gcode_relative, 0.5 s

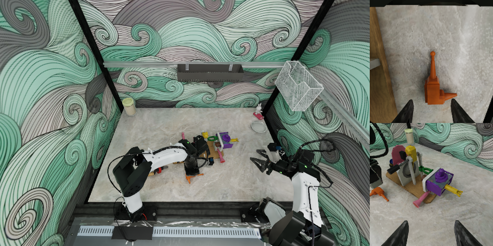R 230 -277 194, 66 66 -36, 70 -71 0, 59. L 202 25 69, 2 -16 -99, -99 -13 0, 51. Camera -132 66 861, 65 1 -76, 1 -100 0

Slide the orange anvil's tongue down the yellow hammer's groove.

T1 G91 G1 X0.0 Y0.0 Z0.0 A0.1 B0.1 C-0.1 S59.8
T2 G91 G1 X3.6 Y-9.1 Z-23.4 A-0.9 B-0.6 C-0.1 S50.5
